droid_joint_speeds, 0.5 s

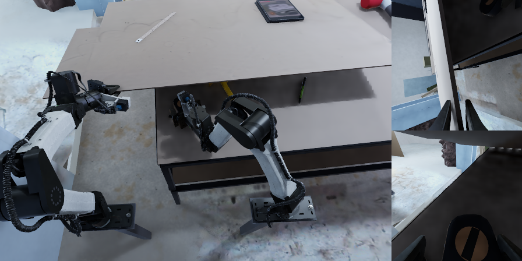R joints 43 133 54 64 11 3, 419 37 38, 83 50 -25, 51 -86 0, 83. L joints 7 81 49 -5 36 104, 395 249 187, 71 -50 -49, -50 14 -86, 17. Camera -129 -13 844, 47 -1 -88, -4 -100 -1

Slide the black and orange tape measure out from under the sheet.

[0.00, 0.01, 0.00, 0.01, 0.00, 0.00, 0.12, 0.00, 0.00, 0.00, 0.00, 0.00, 0.00, 1.00]
